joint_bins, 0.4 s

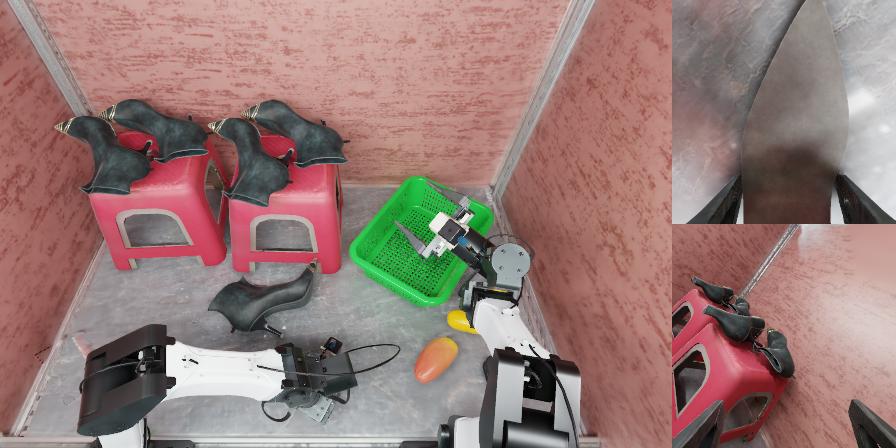R joints -11 80 41 70 -59 -12, 359 -223 353, 59 77 25, 51 -59 62, 86. L joints -75 107 65 -40 -8 -43, 118 -27 14, 17 -9 -98, -50 -86 -1, 69. Camera -121 -69 891, 63 -1 -78, 0 -100 1

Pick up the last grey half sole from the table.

128 128 128 128 128 128 235 128 128 128 130 128 128 152
